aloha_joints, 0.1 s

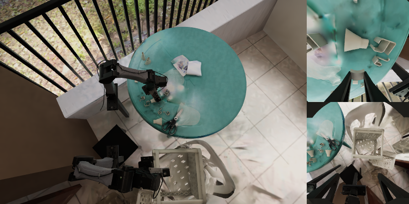R joints -13 77 99 -85 -6 -12, 274 -268 314, 44 3 -90, 3 -100 -2, 92. L joints -1 97 65 -58 0 61, 287 233 68, -2 1 -100, -88 -48 1, 28. Camera 279 -166 1180, 2 27 -96, 100 -7 0
[-0.016, 1.697, 1.131, -1.016, 0.004, 1.059, 0.30, -0.221, 1.348, 1.721, -1.487, -0.110, -0.212, 1.00]

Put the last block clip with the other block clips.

[0.114, 1.605, 1.063, -1.022, 0.004, 1.237, 0.00, -0.221, 1.348, 1.721, -1.487, -0.110, -0.212, 1.00]
